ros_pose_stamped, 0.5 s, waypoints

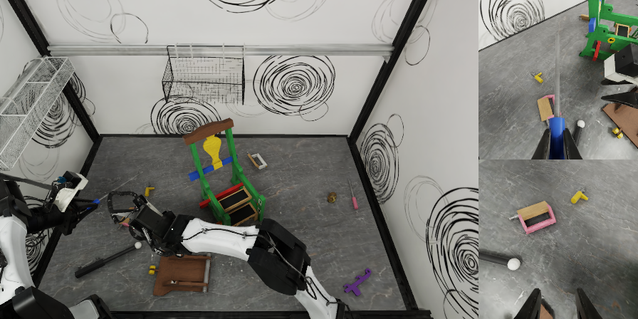R 262 188 112, 55 41 -73, 68 -73 9, 33. L 260 343 235, 63 -50 -60, -63 -78 -1, 14. Camera -125 -53 897, 64 -1 -77, -1 -100 1
right_pose: {position: {x: 0.2619, y: 0.1884, z: 0.1124}, orientation: {x: -0.859, y: -0.355, z: -0.357, w: 0.093}}
right_gripper: {position: 0.0334}
left_pose: {position: {x: 0.2597, y: 0.3431, z: 0.2353}, orientation: {x: 0.843, y: -0.299, z: 0.424, w: 0.144}}
left_gripper: {position: 0.0136}

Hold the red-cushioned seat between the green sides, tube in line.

right_pose: {position: {x: 0.2083, y: 0.1179, z: 0.0815}, orientation: {x: -0.774, y: -0.626, z: -0.096, w: -0.003}}
right_gripper: {position: 0.0336}
left_pose: {position: {x: 0.2578, y: 0.3453, z: 0.2293}, orientation: {x: 0.849, y: -0.297, z: 0.412, w: 0.147}}
left_gripper: {position: 0.0000}
